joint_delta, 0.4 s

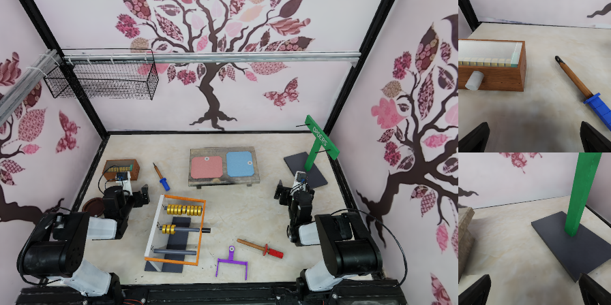R joints 4 89 15 57 10 8, 370 -316 92, 95 -13 -29, -16 -98 -8, 94. L joints 1 92 22 43 -1 -2, 385 320 62, 89 5 -45, 6 -100 1, 94. Camera -124 -51 889, 64 -2 -77, -2 -100 0

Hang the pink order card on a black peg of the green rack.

R489467530379397429466 L509493525425590431442
